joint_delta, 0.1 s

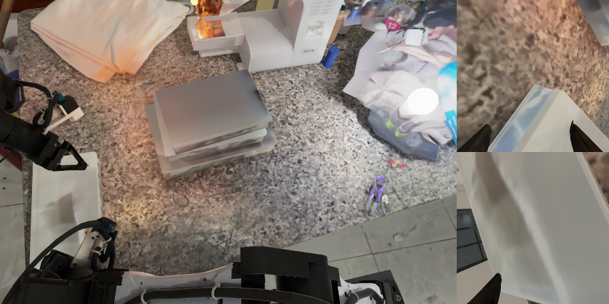R joints 77 133 97 -16 23 103, 188 237 36, 49 47 -73, -36 -66 -66, 60. L joints 0 134 106 -72 34 46, 411 218 38, -14 -55 -82, -64 -59 50, 75. Camera 56 7 703, 43 -18 -89, -21 -97 9

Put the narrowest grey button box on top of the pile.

R494499509502517498501 L498499506482501498501
